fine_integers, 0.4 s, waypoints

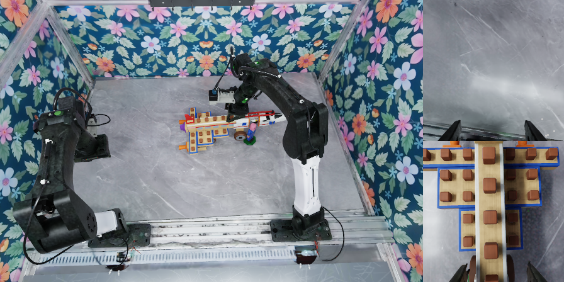R 407 -77 153, 2 39 -92, 100 1 3, 54. L 224 365 172, 14 3 -99, 17 -98 -1, 56. Camera -148 10 877, 51 -2 -86, -3 -100 1
40675,-7701,15256,-19925,-20258,-4344,5446,22415,36520,17245,-31020,-2716,-2204,5552

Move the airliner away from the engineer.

40291,-6789,13701,-19641,-20137,-4026,5398,22395,36514,17241,-31023,-2724,-2191,5578
